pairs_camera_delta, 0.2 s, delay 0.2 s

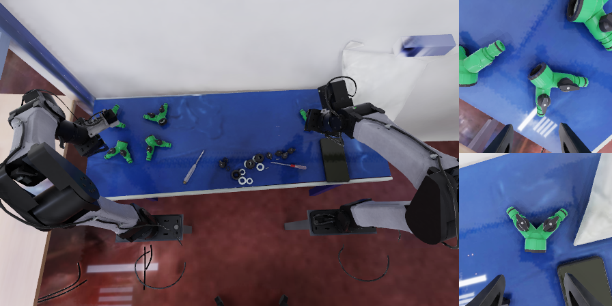R 299 -99 785, 8 -9 99, 98 21 -6, 64. L -419 -34 759, 12 17 98, 63 75 -20, 48. Camera 802, 0 -32 -95

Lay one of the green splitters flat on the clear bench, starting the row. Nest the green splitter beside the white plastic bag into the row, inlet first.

R: position x=-2 y=+1 z=+17 rotation rx=+0.1 ry=+1.6 rz=+1.5 grip=-1 | L: position x=-1 y=+14 z=+17 rotation rx=-2.8 ry=+1.9 rz=+3.5 grip=-1
